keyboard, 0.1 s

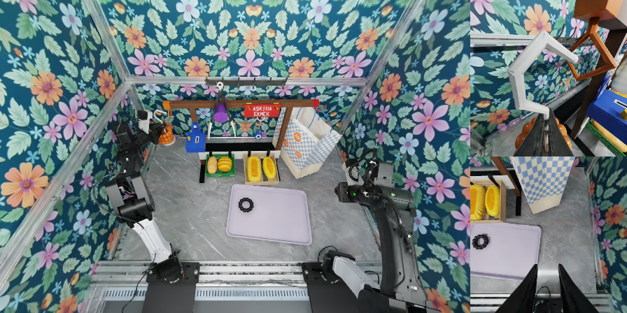R 407 645 358, -1 83 56, 100 1 0, 33. L -321 598 663, 59 6 81, 81 0 -59, 7. Camera 901, 1 78 63, 100 -1 0

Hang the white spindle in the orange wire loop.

R> x1 L> d4 x7
